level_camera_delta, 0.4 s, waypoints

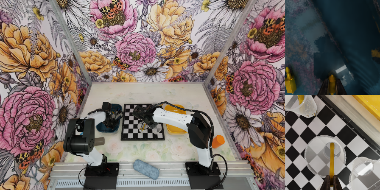R 67 783 408, 16 91 40, 70 18 -69, 6. L -212 861 417, 13 97 20, 84 0 -54, 11. Camera 879, 0 77 64, 100 -1 0

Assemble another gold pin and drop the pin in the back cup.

R499476496500500500494 L500440500500500500489
